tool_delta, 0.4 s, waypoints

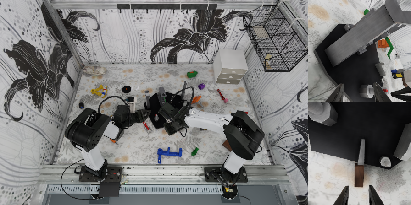R 92 861 350, -9 98 18, 88 -1 47, 31. L -50 843 443, 73 38 57, 63 -71 -32, 42. Camera 903, -1 86 52, 100 1 0

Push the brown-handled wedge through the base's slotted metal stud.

R503500516500502500501 L500500500500500500501
